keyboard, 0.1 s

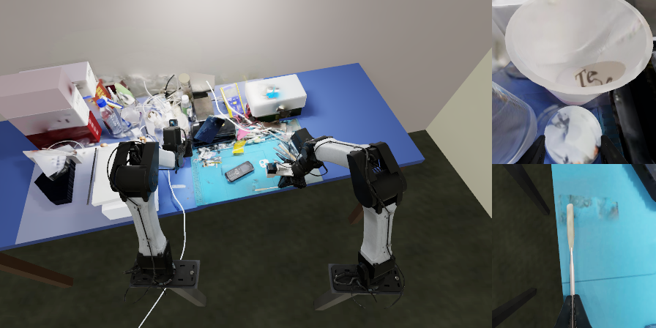R 108 892 484, -53 84 -11, -12 6 99, 3. L -286 894 678, -9 64 76, 99 0 12, 49. Camera 910, -2 84 54, 100 2 0

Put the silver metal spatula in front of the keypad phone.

R> a1 r8 s1 x3 L> r9 s3 x6
